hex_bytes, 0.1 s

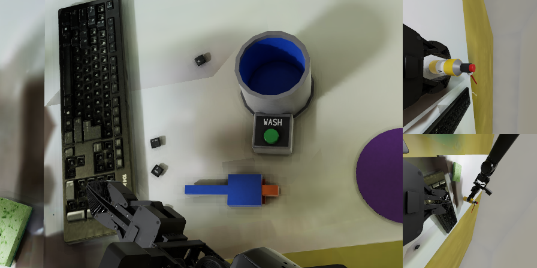R -326 703 150, -78 26 57, 49 -31 81, 0. L -651 791 368, 14 36 92, 99 0 -15, 50. Camera 849, -21 93 30, 98 22 0

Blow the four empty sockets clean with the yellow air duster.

800800800800800800FFF7BC80A8138017F87F2EAC
